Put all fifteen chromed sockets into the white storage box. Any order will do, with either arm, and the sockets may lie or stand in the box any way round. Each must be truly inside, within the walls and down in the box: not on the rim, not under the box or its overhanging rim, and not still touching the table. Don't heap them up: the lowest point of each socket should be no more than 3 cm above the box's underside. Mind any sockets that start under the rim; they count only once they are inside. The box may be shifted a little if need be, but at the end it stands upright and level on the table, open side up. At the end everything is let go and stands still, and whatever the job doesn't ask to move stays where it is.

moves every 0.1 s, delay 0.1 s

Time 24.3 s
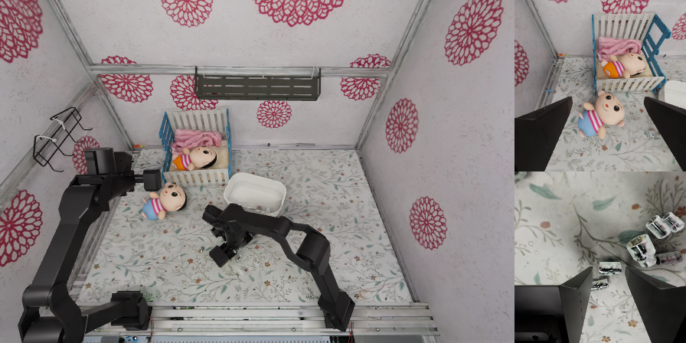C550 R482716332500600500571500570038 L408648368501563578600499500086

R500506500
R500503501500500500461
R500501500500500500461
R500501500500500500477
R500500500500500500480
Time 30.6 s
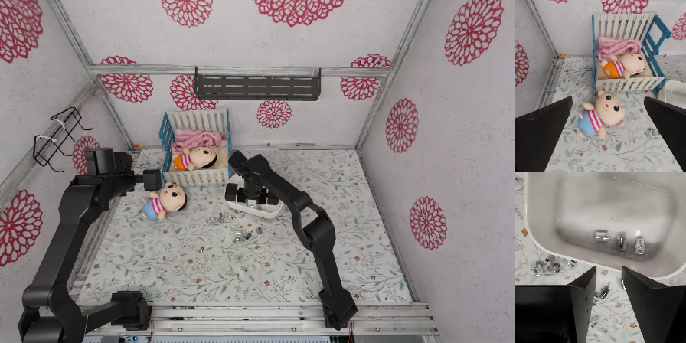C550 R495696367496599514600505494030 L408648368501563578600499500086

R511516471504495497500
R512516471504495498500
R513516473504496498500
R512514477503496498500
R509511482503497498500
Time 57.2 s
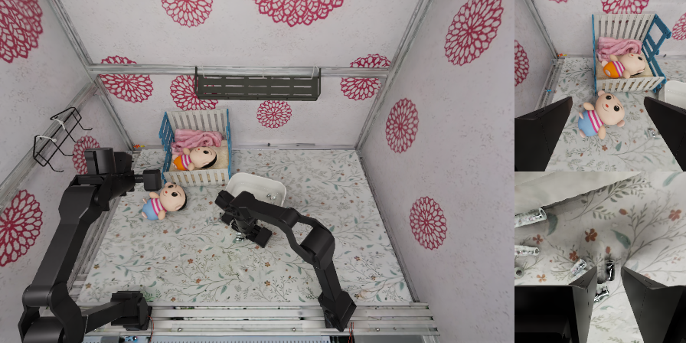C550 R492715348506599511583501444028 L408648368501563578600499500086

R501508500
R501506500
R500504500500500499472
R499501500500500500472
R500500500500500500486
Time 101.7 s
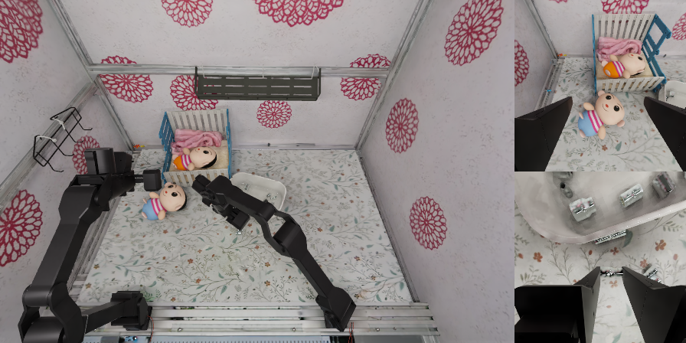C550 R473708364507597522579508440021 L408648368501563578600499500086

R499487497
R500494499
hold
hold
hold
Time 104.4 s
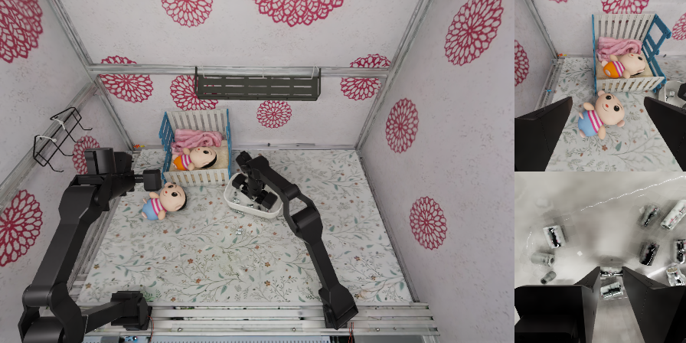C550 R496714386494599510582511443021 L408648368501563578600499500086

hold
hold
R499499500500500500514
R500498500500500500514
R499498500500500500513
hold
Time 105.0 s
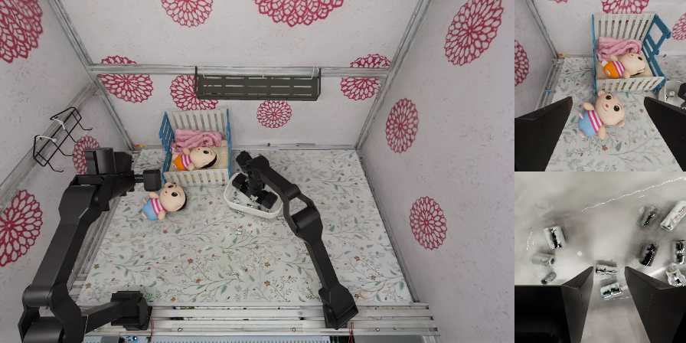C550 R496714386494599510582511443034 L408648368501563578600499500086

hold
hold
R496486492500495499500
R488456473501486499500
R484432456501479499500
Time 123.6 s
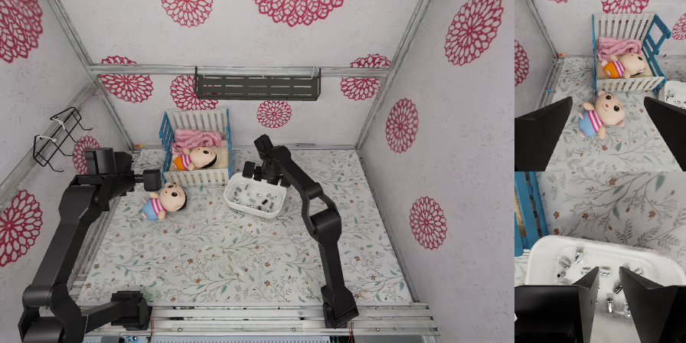C550 R512690397485592537597521487024 L408648368501563578600499500086

R557444488515497498500
R559448482516497496500
R557451477516498495500
R554457472516499493500
R549462468515499493500
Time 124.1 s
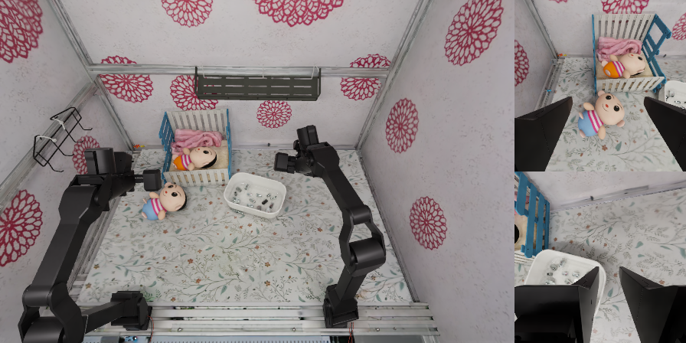C550 R538666389488581558598518496024 L408648368501563578600499500086

R543469468513499492500
R537475469512499492500
R530480471510500492500
R524486476508500493500
R517491482506500495500
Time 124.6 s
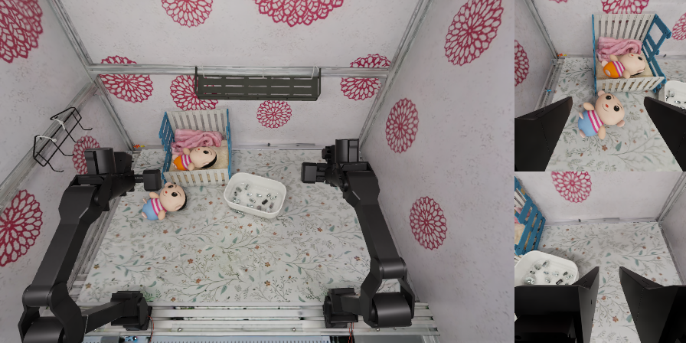C550 R557652374496568573600506500024 L408648368501563578600499500086

R509496489504500497500
R503498495
hold
hold
hold
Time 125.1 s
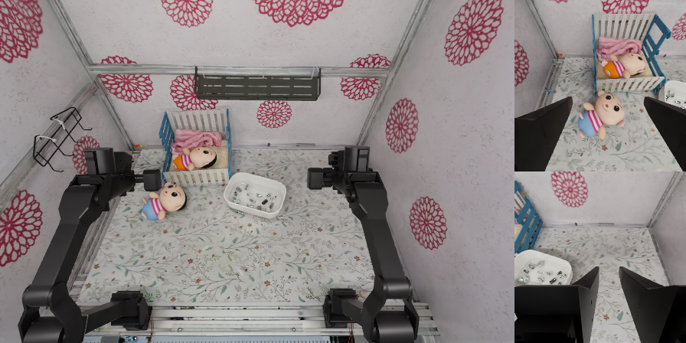C550 R560650370498564577600502501024 L408648368501563578600499500086

hold
L505504503499501500500
L518515512498503499500
L537530522495506498500
L556545527493508498500
L573557523492510499500
L585567514492511500500
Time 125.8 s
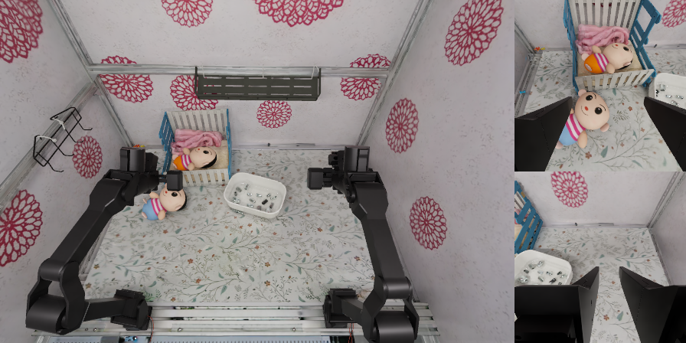C550 R560650370498564577600502501024 L429665377511570571599496489086

L590572501492512501500
L589571487493512502500
L580568476494511503500
L566559470495509504500
L548546472497507503500
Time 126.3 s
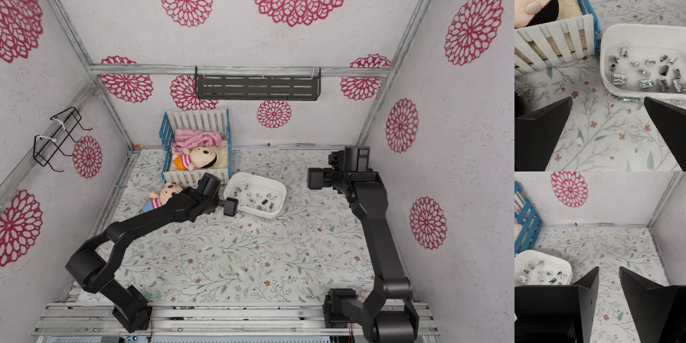C550 R560650370498564577600502500024 L468696371520577560596498471086

L528528481498504502500
L510511493
L502501499
hold
hold
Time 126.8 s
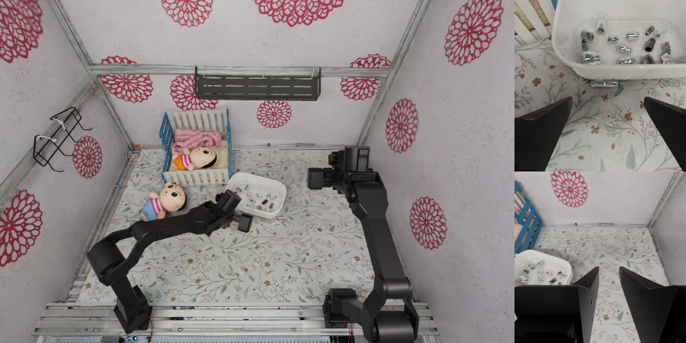C550 R560650370498564577600502500024 L477706365520579557594500467086

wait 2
L501505503500500500473
L502509508501501500473
L502512509501501500487
L502509508500501500509
L502509507
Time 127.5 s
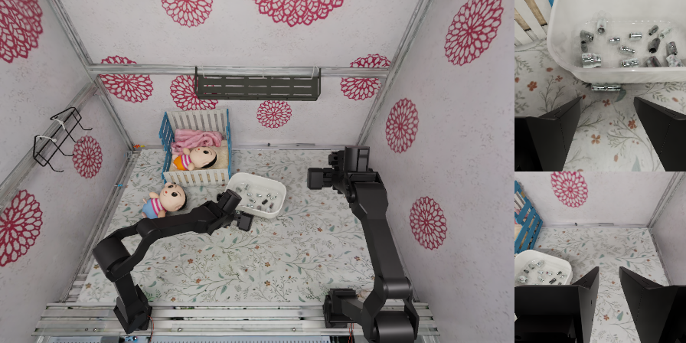C550 R560650370498564577600502500024 L478709367521579558594500466060

L503510509
L503512510
L503510508
L502507506
L501507506
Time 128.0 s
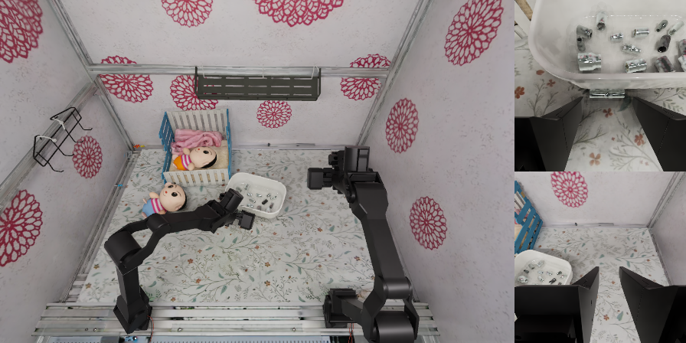C550 R560650370498564577600502500024 L479715371521579557594500466059

L501508506
L502507506
L502504503500500500460
L501502501501501500460
L500502500500500500460
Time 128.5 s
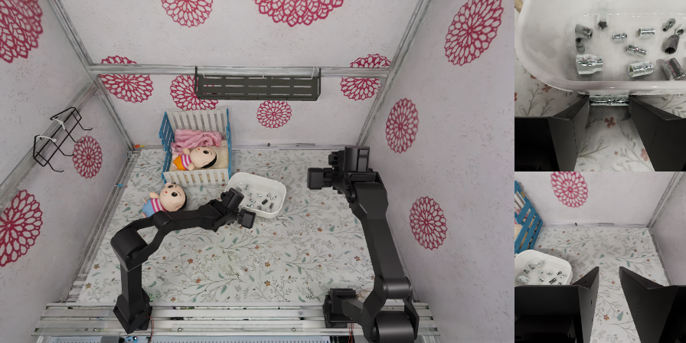C550 R560650370498564577600502500024 L480717374521579558594500466041

L500501499500500500460
L499496496500500500460
L497493492499500500460
L496489491
L497488491
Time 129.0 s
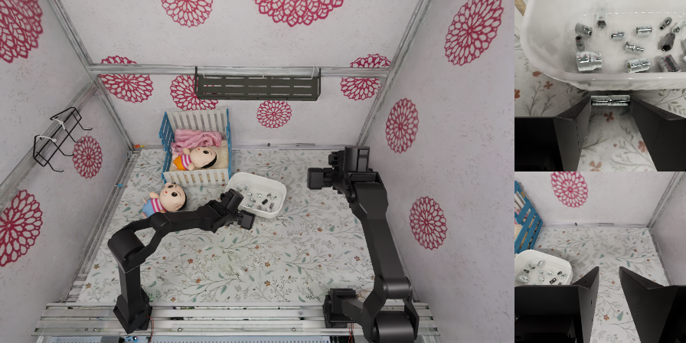C550 R560650370498564577600502500024 L479715372521579557594500465041

L496488491
L496488491
L496488492
L497490494
L497490493
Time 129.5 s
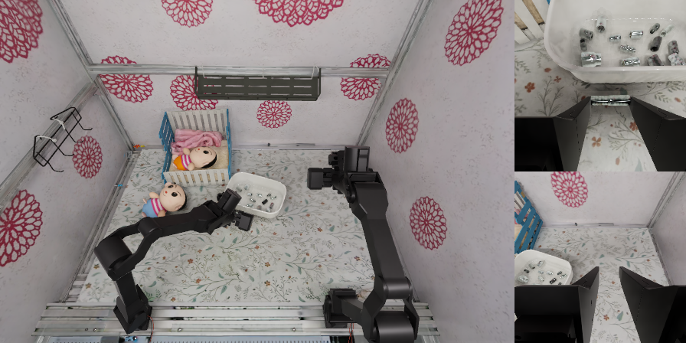C550 R560650370498564577600502500024 L478709367521579557594500465041

L497489492
L497488491
L496488491
L496488492
L496488492
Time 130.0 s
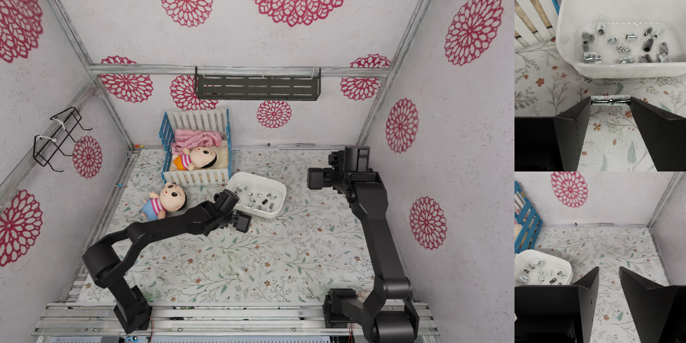C550 R560650370498564577600502500024 L476703363521579557594500465041

L496488491
L497491492
L498496497
hold
hold
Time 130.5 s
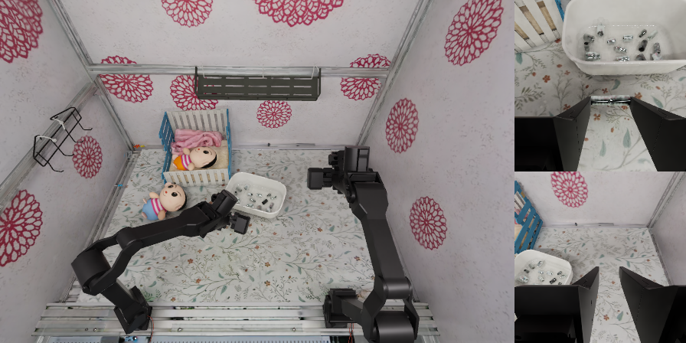C550 R560650370498564577600502500024 L475700360521579557594500465041

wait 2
L501499502
L505497506499500500490
L510495511497501500490
L515494516496501500490
L518493521495501500490
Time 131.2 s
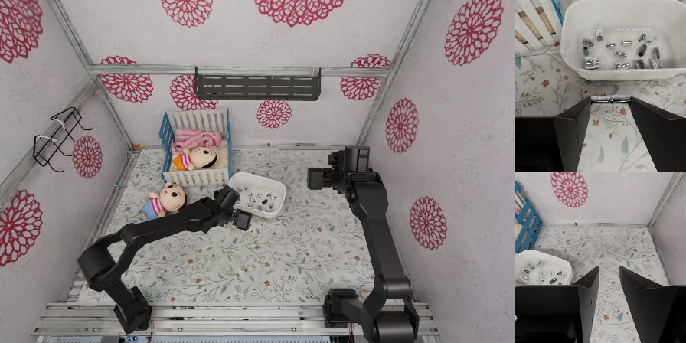C550 R560650370498564577600502500024 L478699364521581555594499465041

L521492525495502499490
L520494526494502499490
L519496527493502499490
L517496527492501500490
L515498526493501500490
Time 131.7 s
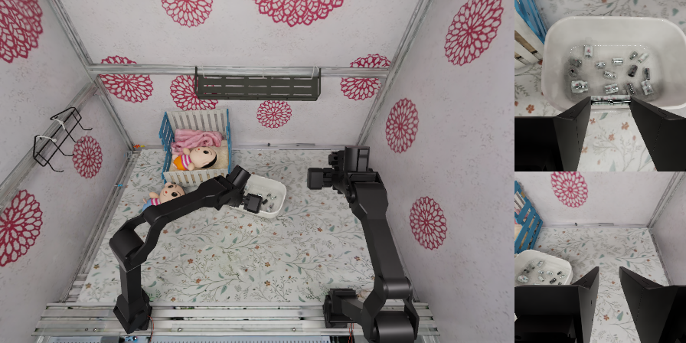C550 R560650370498564577600502500024 L487696376523586546593494464041

L514499523493502499490
L511501520494501498490
L509501516494501499490
L506503514495501499490
L505502509496501499490
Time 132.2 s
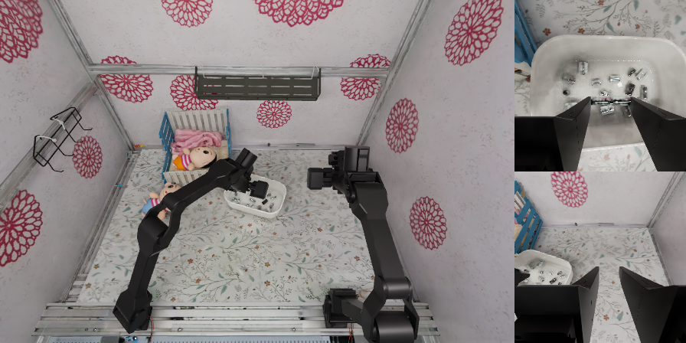C550 R560650370498564577600502500024 L492697387525590536593489464041

L503502505
L502500502
hold
hold
hold
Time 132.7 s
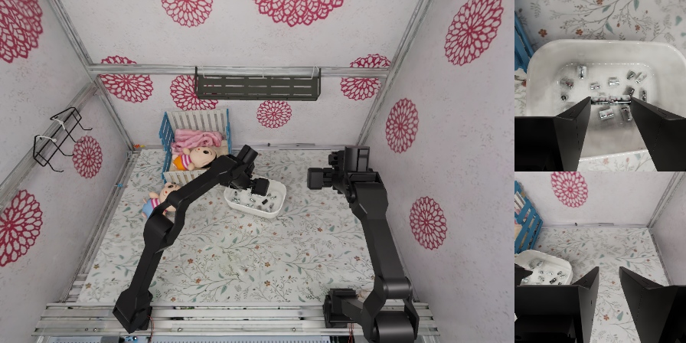C550 R560650370498564577600502500024 L493697389526591533592487463041

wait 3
L507510508501500499490
L522533522503500498490
L532551532505501496490
L527545525504501497490
L512521512
L502503504
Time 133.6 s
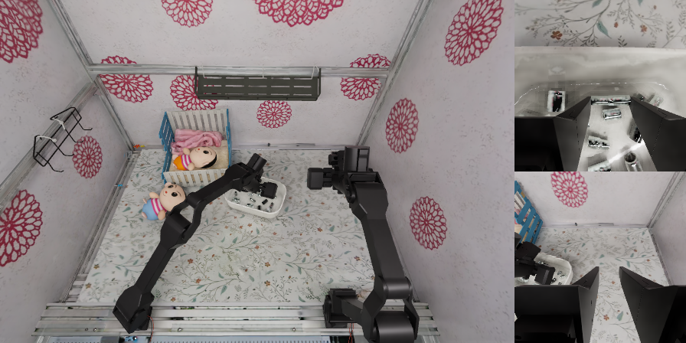C550 R560650370498564577600502500024 L504715398529588537591486461041

hold
hold
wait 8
L501499499500500500514
L501498499500500499512
L500500499500500500512
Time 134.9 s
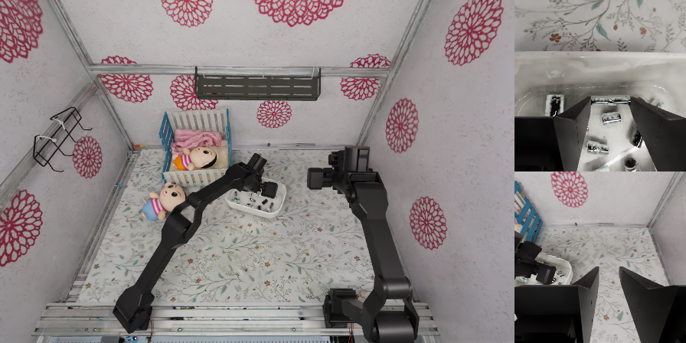C550 R560650370498564577600502500024 L504714398529588537591486462046

hold
hold
hold
hold
hold
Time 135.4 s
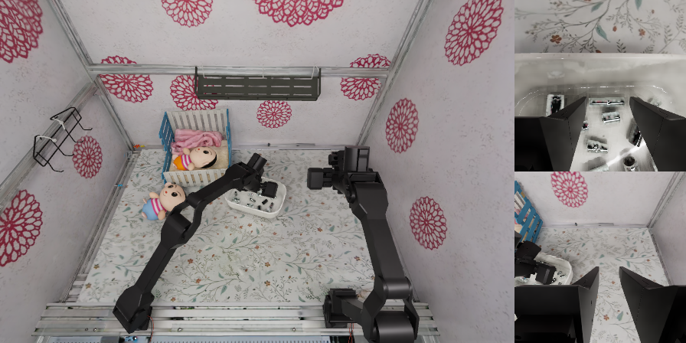C550 R560650370498564577600502500024 L504714398529588538591486461051

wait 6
L494489495499500501500
L480466481497500502500
L468450469495499503500
L472457471496499503500
L486480485
L497497496
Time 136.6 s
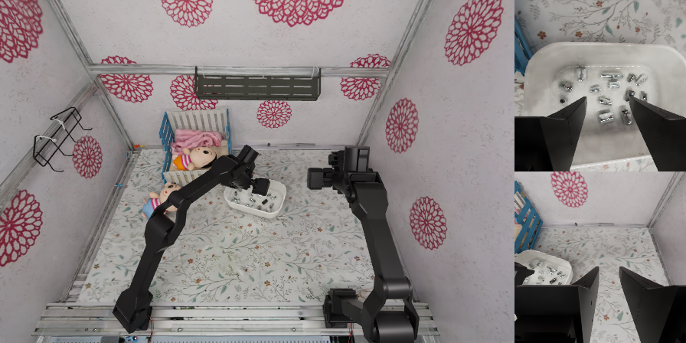C550 R560650370498564577600502500024 L493697389525591533592488463051

L500502499
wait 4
L497498501
L488489504502499499500
L474477508504497498500
L459467510505495498500
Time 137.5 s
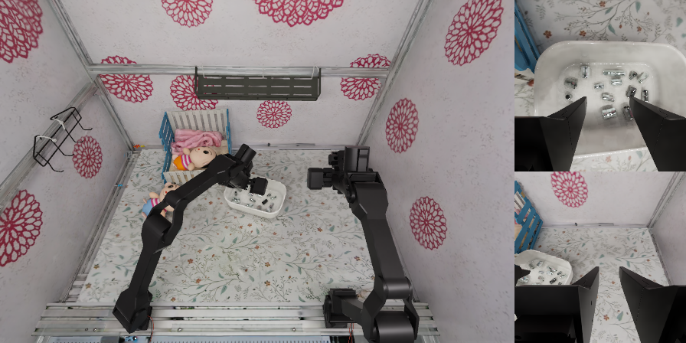C550 R560650370498564577600502500024 L489693390525590536593488465051

L448460510507493498500
L438456506509492498500
L431454501510492499500
L426452495511491499500
L423455487511491500500
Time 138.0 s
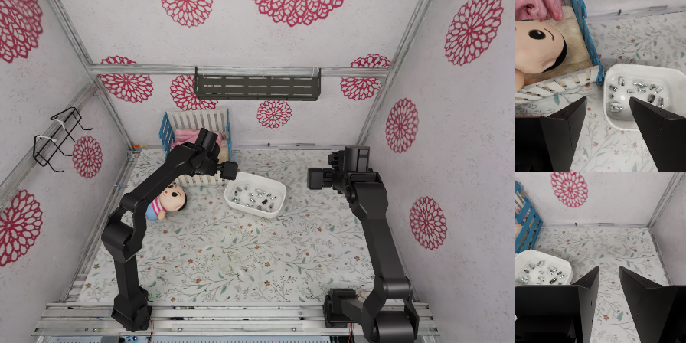C550 R560650370498564577600502500024 L462673393523583550596489474051

L424459480511490500500
L428463474511490501500
L434469469511490502500
L442475467511491503500
L450481467510492503500
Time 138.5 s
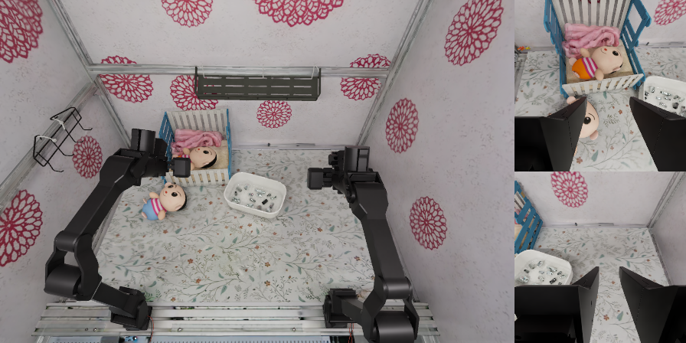C550 R560650370498564577600502500024 L426654382512572568599494489051

L459487469508493503500
L469490473506494502500
L477493480505495502500
L487497488503497502500
L495498495
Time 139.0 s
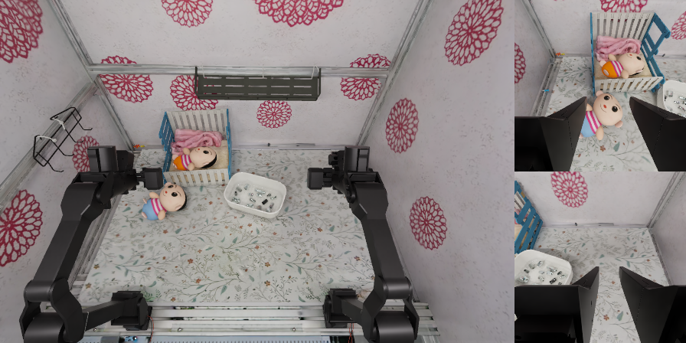C550 R560650370498564577600502500024 L408648368501563578600498500051

hold
hold
hold
hold
hold
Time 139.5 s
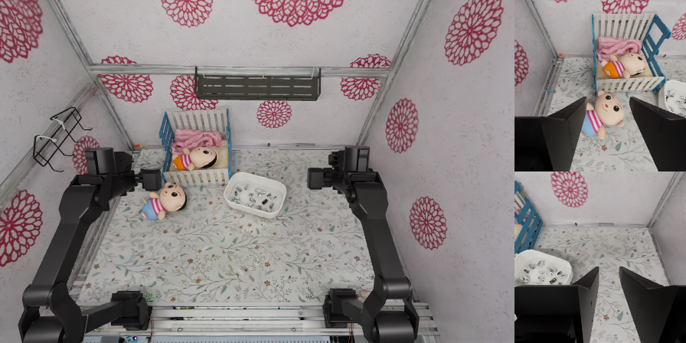C550 R560650370498564577600502500024 L408648368501563578600499500051

hold
hold
hold
hold
hold
